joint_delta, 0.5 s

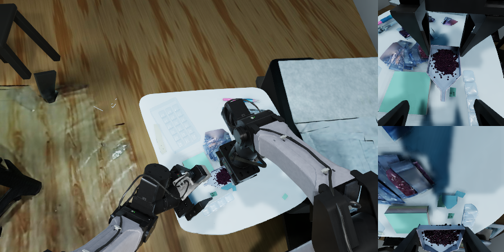R joints 9 95 63 -59 -9 85, 270 -151 73, -5 17 -99, -97 -25 1, 54. L joints -37 93 33 22 31 20, 250 -61 71, 22 -81 -55, -96 -29 4, 84. Camera 69 11 816, 44 -10 -89, -22 -98 0

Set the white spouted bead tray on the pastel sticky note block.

R500500500500500500497 L496504509518510507499
